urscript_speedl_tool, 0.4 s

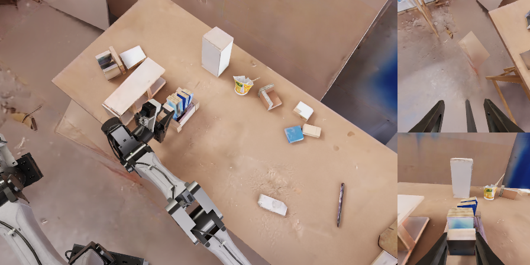R -99 976 446, 61 14 78, 79 -4 -61, 36. L -452 855 231, -27 83 49, 88 0 48, 57. Camera 1060, 0 93 36, 100 0 0

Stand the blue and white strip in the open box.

speedl(in_tool([0.002, -0.001, 0.001, 0.00, 0.00, 0.01]), a=5) # right
rq_move(178) # right
speedl(in_tool([0.000, 0.000, 0.000, 0.00, 0.00, 0.00]), a=5) # left
rq_move(96) # left
